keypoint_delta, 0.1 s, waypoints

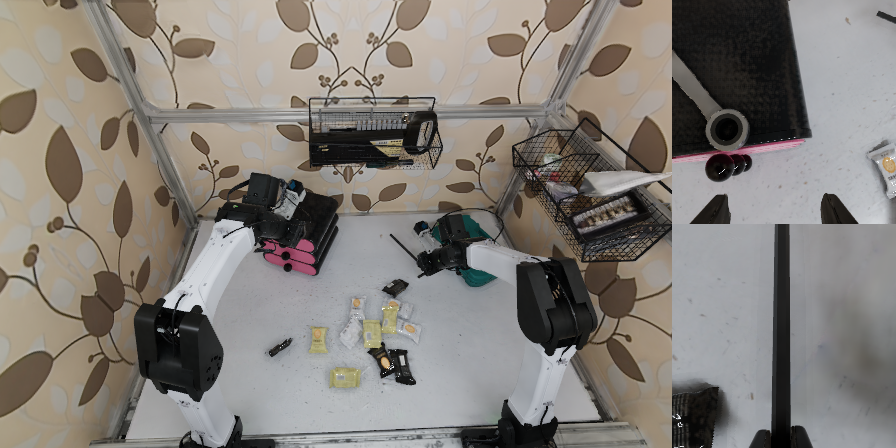R 259 793 598, -27 84 47, 88 2 47, 9. L -112 610 566, 31 76 57, 88 1 -48, 47. Camera 870, 0 72 69, 100 0 0

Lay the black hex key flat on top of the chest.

R475480477475485500454484499 L499521470532499447552499491
